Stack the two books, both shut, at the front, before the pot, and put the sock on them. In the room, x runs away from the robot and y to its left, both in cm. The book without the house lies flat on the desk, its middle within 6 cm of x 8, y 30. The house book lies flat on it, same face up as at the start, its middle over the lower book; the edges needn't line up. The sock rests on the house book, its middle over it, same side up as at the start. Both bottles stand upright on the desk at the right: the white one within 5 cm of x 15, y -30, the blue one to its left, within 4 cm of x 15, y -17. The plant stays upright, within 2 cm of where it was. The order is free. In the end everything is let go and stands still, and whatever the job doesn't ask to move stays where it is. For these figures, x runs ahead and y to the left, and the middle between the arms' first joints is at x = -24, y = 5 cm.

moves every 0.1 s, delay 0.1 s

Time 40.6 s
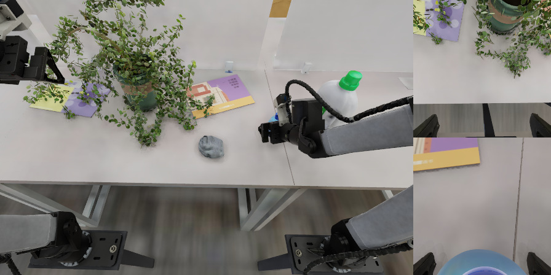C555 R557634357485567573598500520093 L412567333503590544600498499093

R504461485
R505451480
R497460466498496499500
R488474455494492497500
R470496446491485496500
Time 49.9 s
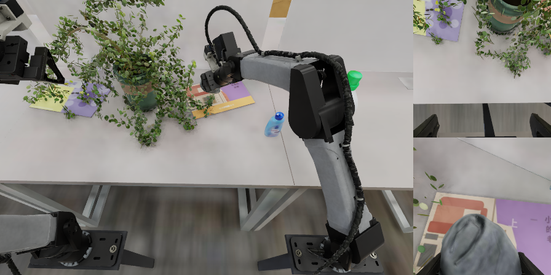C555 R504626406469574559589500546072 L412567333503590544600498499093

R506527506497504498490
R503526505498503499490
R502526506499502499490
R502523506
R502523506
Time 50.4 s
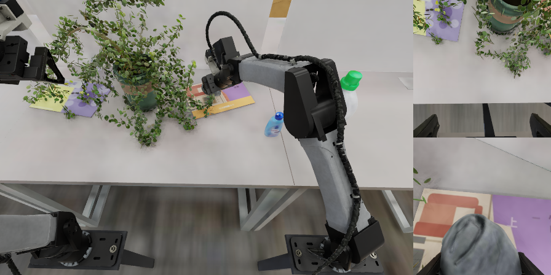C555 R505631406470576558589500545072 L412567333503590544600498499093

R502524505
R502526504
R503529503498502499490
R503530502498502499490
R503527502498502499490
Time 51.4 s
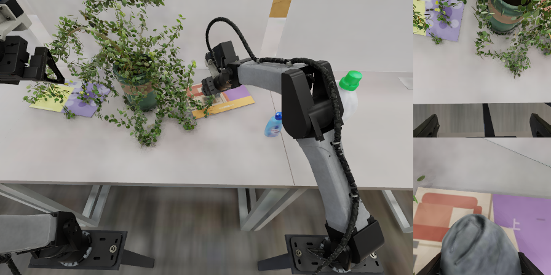C555 R505634407470575559589500545072 L412567333503590544600498499093

R503517502
R502509502
R502507500
R502506499
R502506499
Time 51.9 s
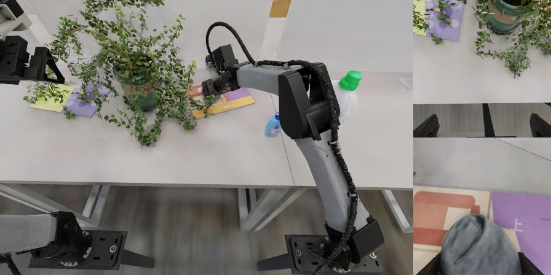C555 R505637408471575559590500544072 L412567333503590544600498499093

R502506499
R502506498
R502506497
R502506497
R502506497
R502506497
R502506497
R502505497
R502505497
R502506497
R502505497
R502505497
R502505497
R502505497
R502505497499500499522
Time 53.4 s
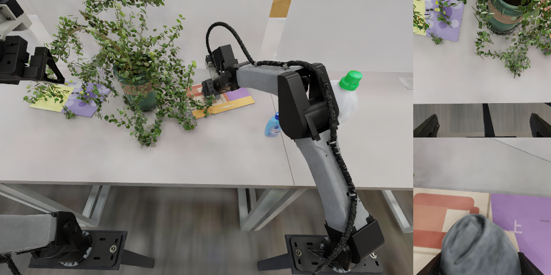C555 R505637409471575560590500544072 L412567333503590544600498499093

R501504498499500499522
R501504498499500499519
R498495501
R497493502
R497493502
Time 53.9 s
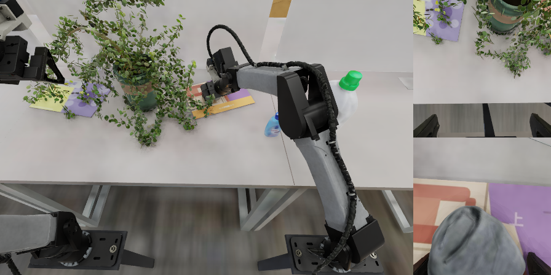C555 R506640407472577557590501543093 L412567333503590544600498499093

R498484498 L494508512501497501500
R500474495 L488517524502494502500
R504459489 L478531544504488504500
R508442484 L470540559505484505500
R526444497501501505483 L464542570508481507500
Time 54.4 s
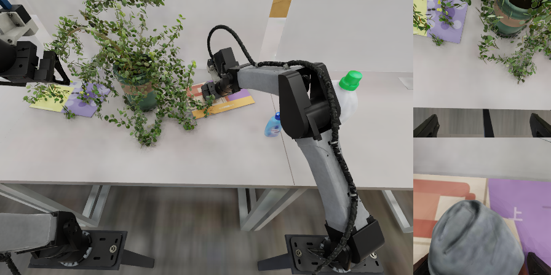C555 R509640403475580554591500543093 L408576341498590543600499506093

R541447515502503511483 L460539575511479508500
R555456533503505517473 L459536576513479508500
R562465539503506519482 L459535576513478509500
R550468537504503518478 L459536576513478509500
R533471534504500518487 L459537574512478509500
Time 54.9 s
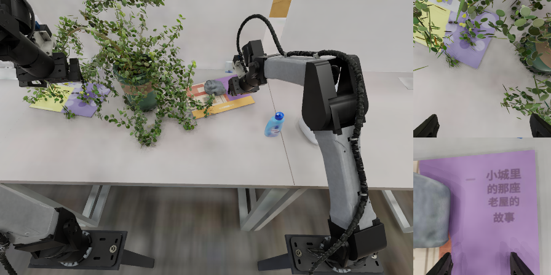C555 R537637409474583550595513529053 L395596367481587545596506528093

R512474527505497515489 L459534574513478509500
R498477518505495512500 L459528576514478509500
R490475512506495509500 L459525576515478510500
R486470512508495507500 L460526574515478510500
R487466514509496506500 L461530571513478510500
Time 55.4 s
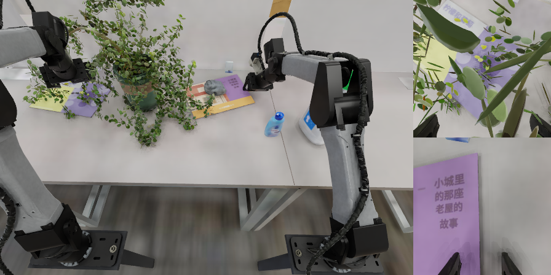C555 R543640413467582547594523527042 L382615394463581545586511550093

R487467515510496505500 L461532569512478509500
R488467515510497505500 L465529560511479509500
R489469514510497504500 L469527550509481508500
R491470514509497504500 L477519532506485506500
R493474512508498503500 L483513520503488505500
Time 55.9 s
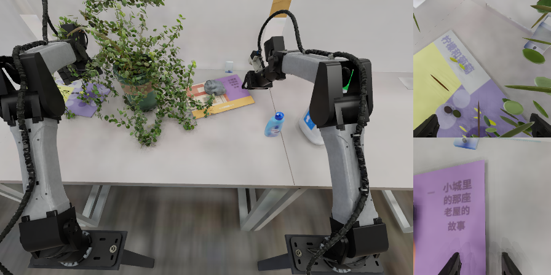C555 R542637414464580548592525529042 L369628419447571546572510569093

R495480508506499502500 L490509504499492503500
R497489503504499501500 L494506498498494502500
R499493500 L497507494497496502500
R499494499 L498507495498497502500
R500495498 L498507496498497502500
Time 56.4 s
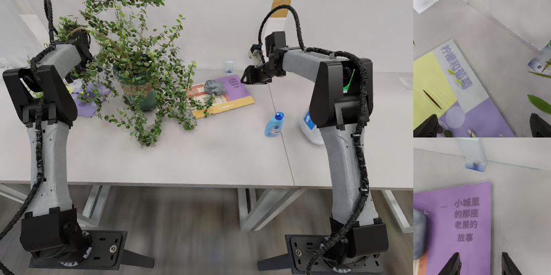C555 R541633417461576552592525532042 L368629421443570544569510572093

R500495498 L498507497498497502500
R500495499 L499506497498498501500
R500496499 L500506498
L500504499
hold
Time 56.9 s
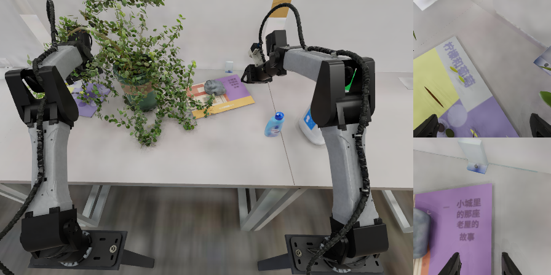C555 R541631417461576553591525532042 L367631420442570542567512573093

R500503499
R500502499
R500502499 L500498501
R500502499
R500502499
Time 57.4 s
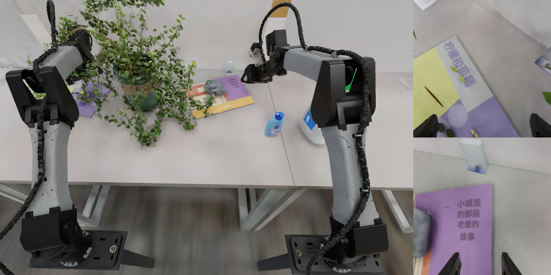C555 R541631417461576553591525532042 L367630420441570542567512573093

hold
hold
L501509504501498501500
L501519507502497502500
L502525506502497503500
L502528503502497502500
